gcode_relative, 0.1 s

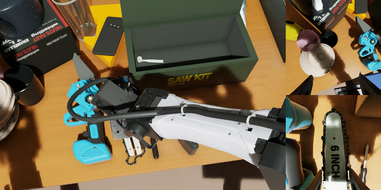R 242 69 60, 30 22 -93, 27 -95 -14, 45. L 253 373 295, 45 -10 -89, -21 -98 1, 74. Camera -1 -1 711, 45 4 -89, 3 -100 -4

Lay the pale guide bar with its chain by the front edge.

T1 G91 G1 X0.6 Y0.2 Z-5.8 A0.2 B0.0 C-0.1 S37.9
T2 G91 G1 X0.0 Y0.0 Z0.0 A0.0 B0.0 C0.0 S73.9
